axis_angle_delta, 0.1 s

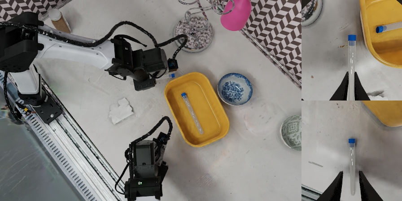R 162 -126 36, 27 13 -95, 43 -90 -1, 38. L 337 90 50, 30 -12 -95, -49 -87 -4, 13. Camera 148 -133 900, 16 19 -97, 76 -65 0

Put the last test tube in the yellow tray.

right position: -0.5 -0.3 -1.8; rotation: -0.88 0.04 -0.47 1.0; gripper: 3.8
left position: -0.1 0.1 -0.2; rotation: 0.59 0.73 0.35 0.4; gripper: 0.0
